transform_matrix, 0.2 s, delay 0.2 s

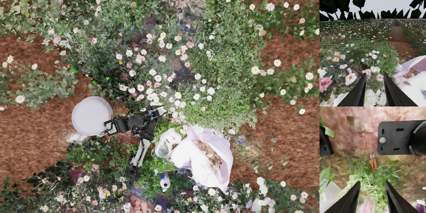R 82 48 78, -4 -1 -100, 2 100 -1, 52. L 185 228 565, 92 34 -20, 35 -94 0, 36. Camera 126 266 2015, 2 -2 -100, 100 0 2
right matrix: -0.999 0.017 -0.041 0.082 0.018 1.000 -0.010 0.048 0.041 -0.010 -0.999 0.078; gripper: 0.052
left matrix: 0.192 0.349 0.917 0.185 0.067 -0.937 0.343 0.228 0.979 -0.005 -0.203 0.565; gripper: 0.036

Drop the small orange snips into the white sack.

right matrix: -0.999 0.031 -0.029 0.071 0.030 0.999 0.030 0.058 0.030 0.029 -0.999 0.027; gripper: 0.050
left matrix: 0.192 0.350 0.917 0.185 0.067 -0.937 0.343 0.228 0.979 -0.005 -0.204 0.565
